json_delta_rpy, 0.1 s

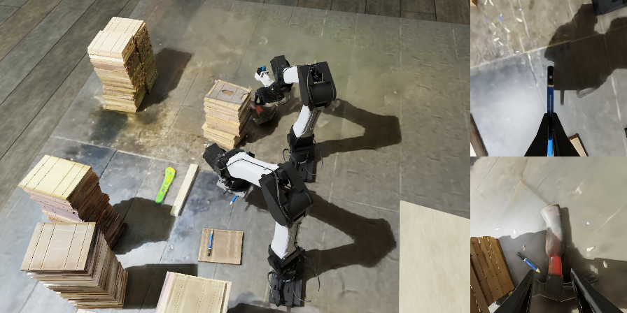R 184 -465 69, 50 -21 -84, -70 -67 -25, 54. L 188 -2 87, -13 -31 -94, -94 33 2, 8. Camera 55 705 1193, 13 -60 -79, -98 -20 0

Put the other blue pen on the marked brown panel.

{"left": {"position": {"x": -2.1, "y": 29.1, "z": -2.3}, "rotation": {"roll": 0.3, "pitch": 0.1, "yaw": 4.1}, "grip": 0.00}}
